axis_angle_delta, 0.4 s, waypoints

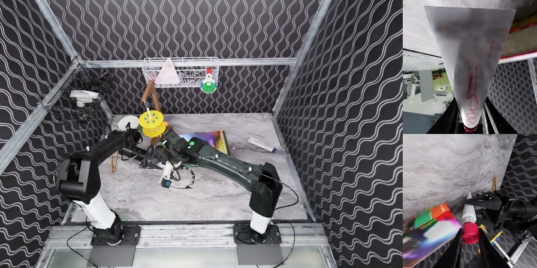R 249 81 214, 29 52 -81, 8 83 56, 27. L 271 120 152, -18 -86 -48, 95 -28 15, 37. Camera -126 -70 867, 63 0 -78, -1 -100 -1

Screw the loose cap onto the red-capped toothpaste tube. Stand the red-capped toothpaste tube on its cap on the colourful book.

right position: 0.5 0.7 -1.6; rotation: -0.95 -0.04 -0.32 0.6; gripper: 0.0
left position: -0.1 -0.1 0.0; rotation: -0.08 0.50 -0.87 0.6; gripper: 0.0
